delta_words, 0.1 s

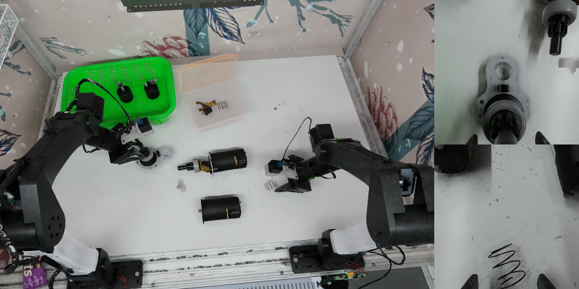R 175 815 280, -64 77 -6, -6 2 100, 49. L -246 750 361, 48 86 14, 34 -3 -94, 48. Camera 847, -1 89 45, 100 1 0

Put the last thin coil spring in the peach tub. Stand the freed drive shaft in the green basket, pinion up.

R left 9 down 9 away 3 tipaway 1 cw 1 open 1 L right 4 down 8 away 5 tipaway 1 ccw 1 tipleft 1 open 1
